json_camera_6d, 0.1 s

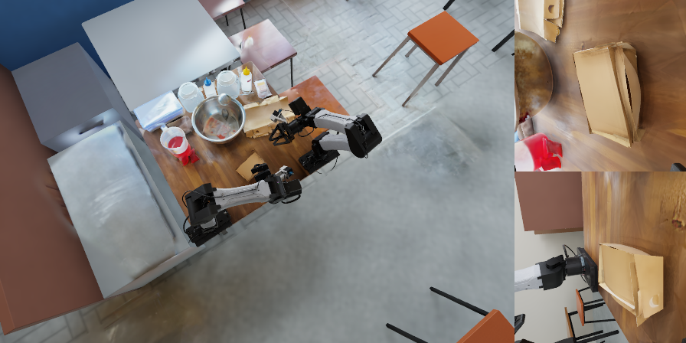R 75 -139 1109, -82 54 16, 27 12 96, 94. L 16 16 1018, -23 -38 90, 36 82 44, 94. Camera 1128, 0 -30 -95
{"right": {"position": [0.075, -0.139, 1.109], "rotation": [-0.502, -0.831, 0.241, 0.266, 0.117, 0.957], "gripper": 0.094}, "left": {"position": [0.016, 0.016, 1.018], "rotation": [0.902, -0.427, 0.055, 0.362, 0.821, 0.442], "gripper": 0.094}}

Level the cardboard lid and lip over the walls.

{"done": true}
